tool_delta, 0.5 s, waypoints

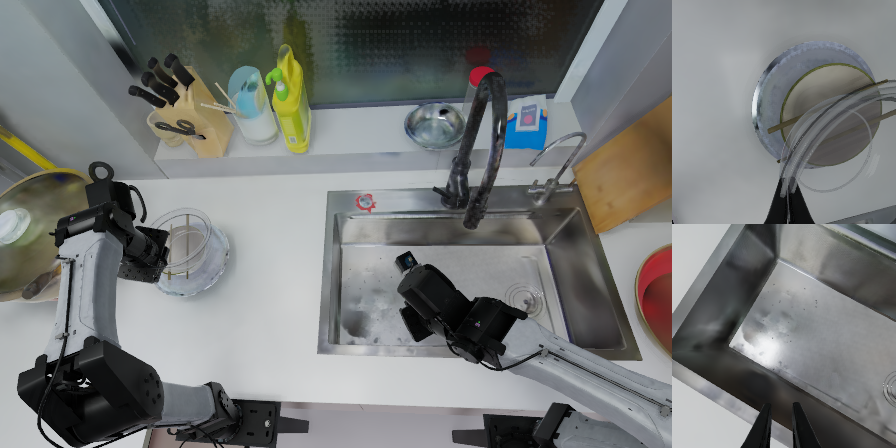R 84 737 223, -24 86 45, 89 1 45, 17. L -437 680 306, -16 97 16, 17 -14 98, 3. Camera 1068, -9 87 49, 99 10 0

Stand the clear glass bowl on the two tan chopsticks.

R500500500500500500501 L517504495491508486497
